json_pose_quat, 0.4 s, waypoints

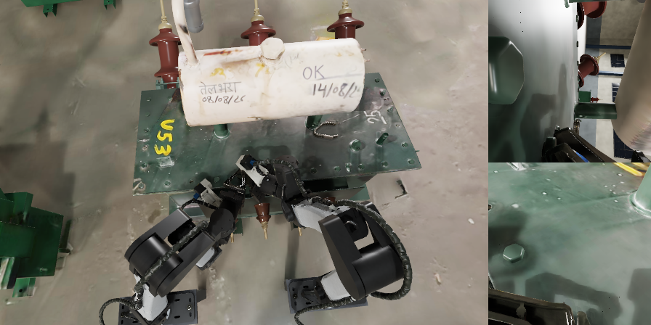R 343 -32 13, 51 72 -48, 80 -60 -3, 15. L 331 -26 20, 90 -40 -17, 15 -6 99, 77. Camera 58 -22 803, 38 -2 -92, -10 -100 -1
{"right": {"position": [0.343, -0.032, 0.013], "rotation": [0.242, -0.771, -0.379, -0.450], "gripper": 0.015}, "left": {"position": [0.331, -0.026, 0.020], "rotation": [0.541, 0.638, 0.419, 0.353], "gripper": 0.077}}

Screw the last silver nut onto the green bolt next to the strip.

{"right": {"rotation": [0.244, -0.770, -0.380, -0.450], "gripper": 0.030}, "left": {"position": [0.333, -0.026, 0.036], "rotation": [0.555, 0.625, 0.413, 0.362], "gripper": 0.076}}
